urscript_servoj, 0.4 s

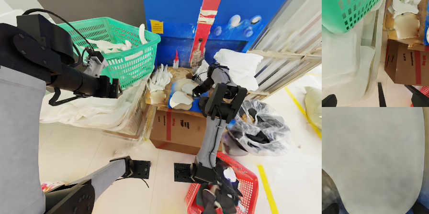R joints -13 146 131 -66 -11 -51, 521 -258 16, 18 17 -97, 61 -79 -2, 91. L joints 13 76 100 -84 7 12, 274 218 311, 49 0 -87, 0 -100 0, 92. Camera 47 -17 583, 51 7 -86, 6 -100 -4
servoj([-0.2321, 2.5517, 2.2910, -1.1583, -0.1986, -0.8826]) # right
rq_move(3) # right
servoj([0.2344, 1.3273, 1.7374, -1.4711, 0.1308, 0.2078]) # left
rq_move(0) # left

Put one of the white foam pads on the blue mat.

servoj([-0.2361, 2.4611, 2.2184, -1.1614, -0.2058, -0.9030]) # right
rq_move(0) # right
